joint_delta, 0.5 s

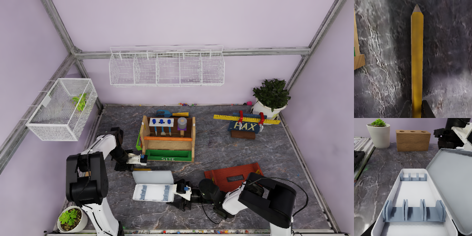R joints 57 114 32 65 -25 -9, 182 102 59, 13 96 -25, 99 -12 7, 67. L joints 7 110 72 -60 14 100, 315 301 24, -9 -25 -96, -100 6 8, 9. Camera -60 60 872, 64 1 -77, 0 -100 -2

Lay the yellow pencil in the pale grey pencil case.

R500500500500500500483 L514372609289543523491
